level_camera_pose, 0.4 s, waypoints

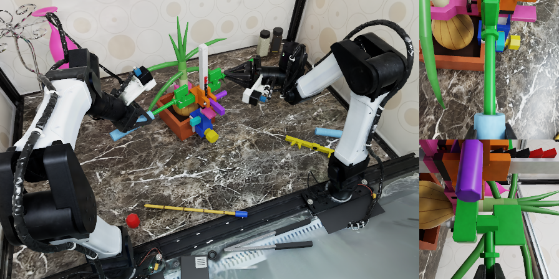R 56 535 676, -100 -1 5, 1 -100 -2, 9. L -170 533 498, 51 76 40, 65 -4 -76, 23. Camera 730, 0 78 62, 100 0 0
R514634419400499505501400498009 L458633374551576540565496424023

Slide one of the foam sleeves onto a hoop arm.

R514634419400499505501400498000 L461633378551575541564497423000
